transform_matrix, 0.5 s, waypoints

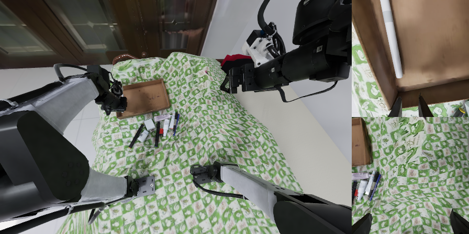R 278 -233 326, 46 1 -89, 0 -100 -1, 92. L 376 230 86, 20 1 -98, -10 -99 -3, 18. Camera 89 17 568, 39 -13 -91, -15 -99 7
right matrix: 0.888 0.004 0.459 0.278 -0.001 -1.000 0.011 -0.233 0.459 -0.010 -0.888 0.326; gripper: 0.092
left matrix: 0.974 -0.105 0.200 0.376 -0.110 -0.994 0.013 0.230 0.198 -0.035 -0.980 0.086; gripper: 0.018

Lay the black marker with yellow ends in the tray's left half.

right matrix: 0.888 0.004 0.460 0.278 -0.001 -1.000 0.011 -0.233 0.460 -0.010 -0.888 0.326
left matrix: 0.886 -0.445 0.132 0.227 -0.409 -0.883 -0.228 0.175 0.218 0.148 -0.965 0.104
